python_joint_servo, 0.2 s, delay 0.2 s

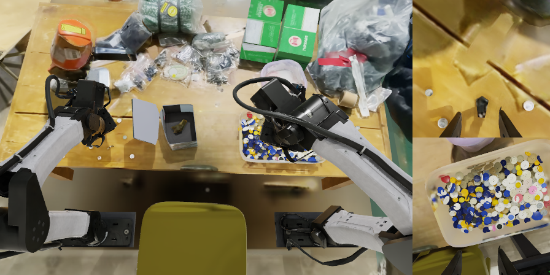R joints 38 80 71 -73 13 54, 229 -176 159, 25 -8 -96, -29 -96 0, 36. L joints -5 86 46 -35 -14 -38, 294 325 36, 28 22 -93, 58 -82 -2, 37. Camera -6 6 851, 32 0 -95, 0 -100 0
right.servo_j([0.667, 1.404, 1.247, -1.269, 0.232, 0.948])
right.gripper.move(0.036)
left.servo_j([-0.091, 1.508, 0.804, -0.603, -0.241, -0.665])
left.gripper.move(0.037)

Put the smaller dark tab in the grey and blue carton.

left.servo_j([-0.088, 1.526, 0.797, -0.603, -0.215, -0.670])
left.gripper.move(0.036)
